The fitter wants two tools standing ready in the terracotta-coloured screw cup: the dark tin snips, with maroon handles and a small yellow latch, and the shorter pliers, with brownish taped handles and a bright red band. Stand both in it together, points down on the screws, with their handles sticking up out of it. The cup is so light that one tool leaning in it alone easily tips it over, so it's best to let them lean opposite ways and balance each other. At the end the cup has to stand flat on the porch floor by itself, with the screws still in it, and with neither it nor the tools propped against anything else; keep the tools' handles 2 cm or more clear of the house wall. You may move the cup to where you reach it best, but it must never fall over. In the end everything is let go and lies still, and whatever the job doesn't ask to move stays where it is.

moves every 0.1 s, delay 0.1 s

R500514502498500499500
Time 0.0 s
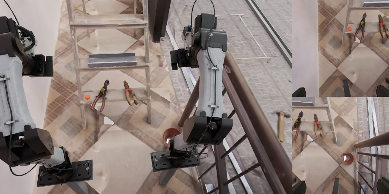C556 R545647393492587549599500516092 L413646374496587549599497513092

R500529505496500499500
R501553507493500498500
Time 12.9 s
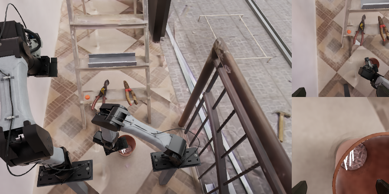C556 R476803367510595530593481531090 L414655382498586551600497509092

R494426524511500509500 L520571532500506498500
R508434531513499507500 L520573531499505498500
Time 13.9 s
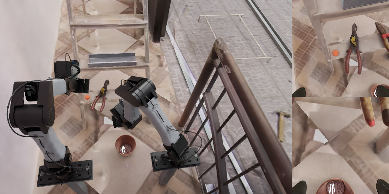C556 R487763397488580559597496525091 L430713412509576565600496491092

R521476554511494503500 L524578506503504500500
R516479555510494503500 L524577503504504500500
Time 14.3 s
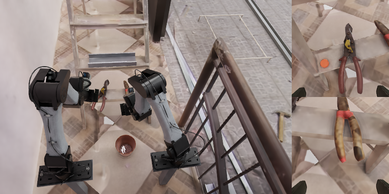C556 R495757415484571569597498524091 L439737418513567573599497484092

R505496537505494501500 L515553495502502500500
R502503518501495500500 L508527499
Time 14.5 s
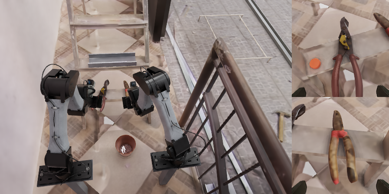C556 R497755424482567572597499525091 L442749417515566574598498482092

R499502509501496500500 L504511502
R498501503500497500500 L502499505
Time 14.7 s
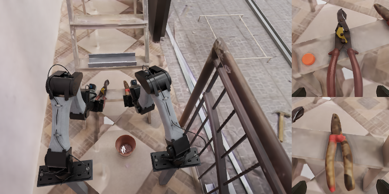C556 R497755427481566572596499527091 L443754416516566573598497481092

R499500503 L502498506
R499500503 L501499504
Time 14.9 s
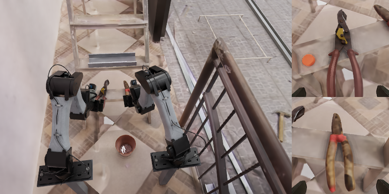C556 R497755426480566572596499528091 L443754416515566574598498482092

R500500504 L502499504
R501500503 L501500502
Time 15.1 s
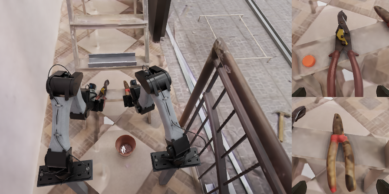C556 R497755427479566572596499528091 L443753417515565574598498482092

R501501502
hold
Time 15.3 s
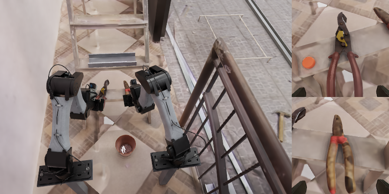C556 R497755427479566572596499529091 L443753417515565575598498482092

hold
hold
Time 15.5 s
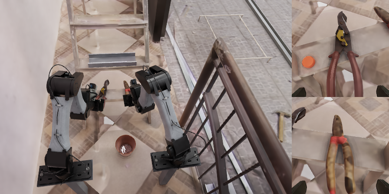C556 R497755428479566572596499529091 L443754417515565575598498482092

hold
R498506505 L503506507
R496512511501499500500 L505513513
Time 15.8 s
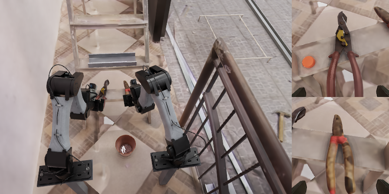C556 R497755428479566572596499529091 L443754418515565575598498482092

R494520516 L508522518500499501500
R494525517 L508528519
